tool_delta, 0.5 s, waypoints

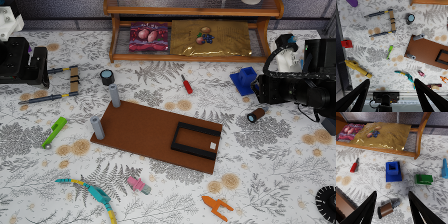R 255 503 456, -22 66 71, 97 7 23, 66. L -264 359 324, 0 97 25, 100 0 3, 95. Camera 590, 1 81 59, 100 -1 0

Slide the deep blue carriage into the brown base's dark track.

R503503528501523490499 L500500500
